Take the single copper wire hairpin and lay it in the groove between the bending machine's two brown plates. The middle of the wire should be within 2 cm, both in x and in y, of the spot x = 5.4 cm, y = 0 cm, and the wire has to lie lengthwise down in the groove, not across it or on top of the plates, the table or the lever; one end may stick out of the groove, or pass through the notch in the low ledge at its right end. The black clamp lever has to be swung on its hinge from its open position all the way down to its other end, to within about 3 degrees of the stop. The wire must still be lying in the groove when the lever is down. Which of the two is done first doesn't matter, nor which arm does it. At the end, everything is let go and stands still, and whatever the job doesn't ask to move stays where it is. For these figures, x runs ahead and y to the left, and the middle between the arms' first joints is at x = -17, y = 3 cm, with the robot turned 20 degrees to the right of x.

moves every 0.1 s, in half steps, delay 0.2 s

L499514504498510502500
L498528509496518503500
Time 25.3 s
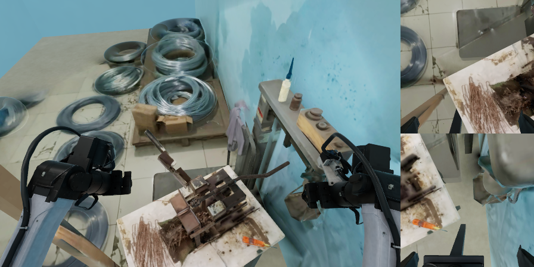C545 R584643329496589546600501505092 L430641340499587549600500504092

L499544515497534505500
L495552517497544507500
L494556513497552507500
L498552513499556506500
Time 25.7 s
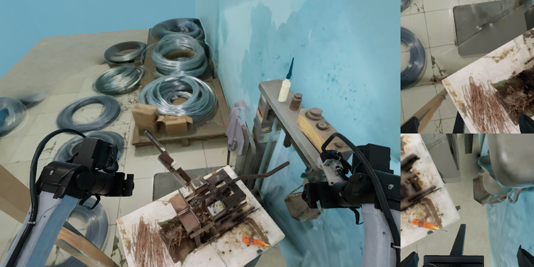C545 R584643329496589546600501505092 L430648343501589545600501496092

L498550513501558506500
L501550514501560506500
L501552514499560506488
L502556518499562506488
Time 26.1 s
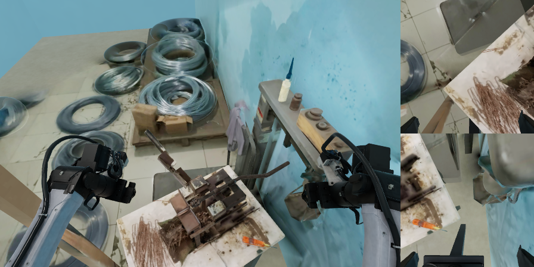C545 R584643329496589546600501505092 L428660345509591540596503473092

L500564520497562507482
L500566520495560507488
L500564520497560507482
L498562523499560504487
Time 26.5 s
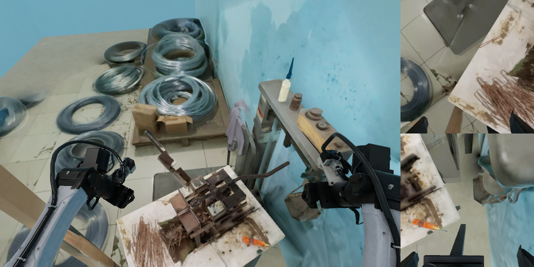C545 R584643329496589546600501505092 L428670348516593534585504448072

L496564521499560504482
L498564523499560504487
L500562522497560505482
L502560522499558504487
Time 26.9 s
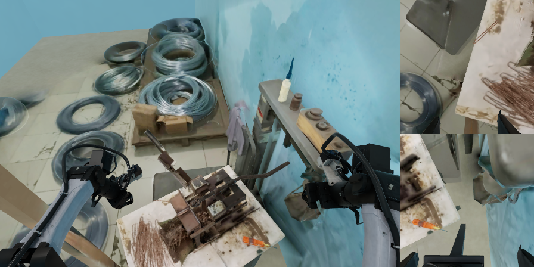C545 R584643329496589546600501505092 L427681351521594525568504427048

L507556525499558504482
L512550528501558504487
L523550534501558504494
L536544546505558503500
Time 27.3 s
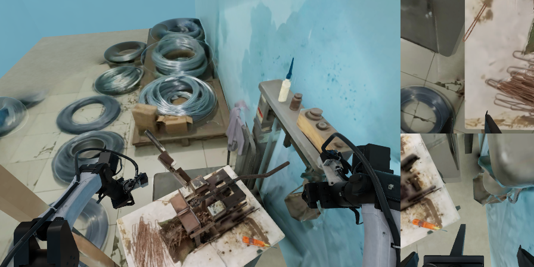C545 R584643329496589546600501505092 L427691353524596514549501413027

L549532553506554501500
L553524553508548500500
L548516548508540500500
L532504538508526500500
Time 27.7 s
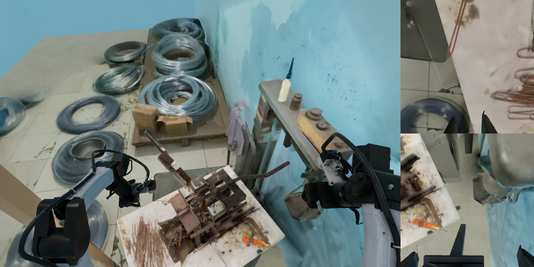C545 R584643329496589546600501505092 L432703356524597501521496402021

L525500536508522500500
L525498534508518500500
L527500531506518501500
L524500528506516501500
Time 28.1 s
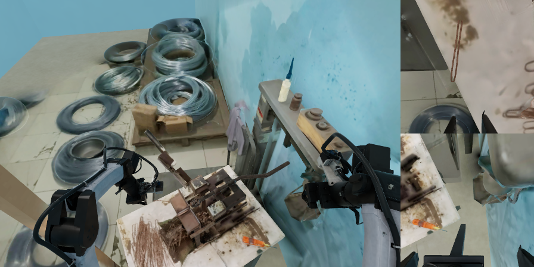C545 R584643329496589546600501505092 L438706359524597498508496400021

L520498527504516501500
L517496525504514501500
L519498525506514501500
L518498521504514501500
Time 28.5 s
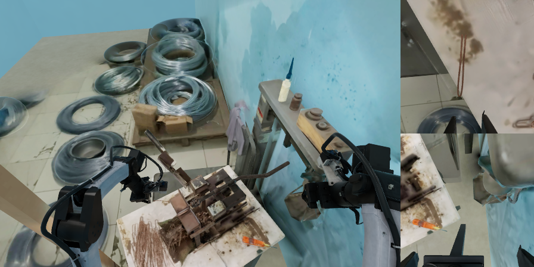C545 R584643329496589546600501505092 L441708361524597497503497400021

L516498519504512501500
L510494518504508501500
L507492515504506499500
L505492517504506499500
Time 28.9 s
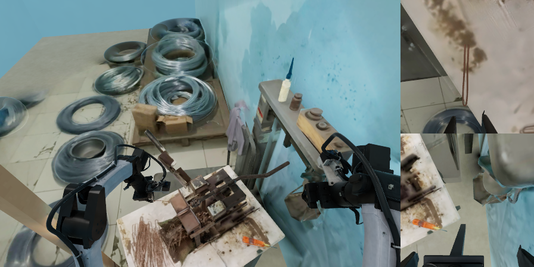C545 R584643329496589546600501505092 L443709363523597496498497400021

L505492515504504499500
L505492515504504499500
L505492515504504499500
L505492515504504499500
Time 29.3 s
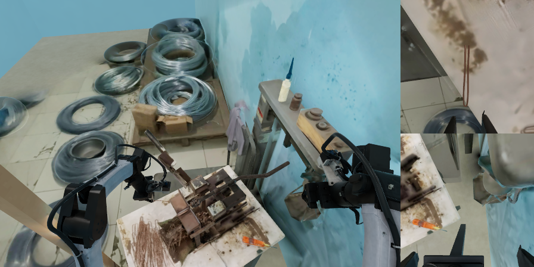C545 R584643329496589546600501505092 L443709363523597496497497400021

L505492515504504499500
L505492513504504499500
L505492513504504499500
L504494511
L504494509
L504494509
L504496509
L504496509
L504496509
L504496509
L504494507
L503496505
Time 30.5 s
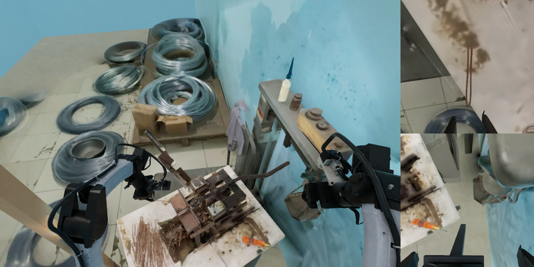C545 R584643329496589546600501505092 L443708364523597497497497400021

L503498504
L503498504
L503498504
hold
L504508499503502504495
L507516496504502509495
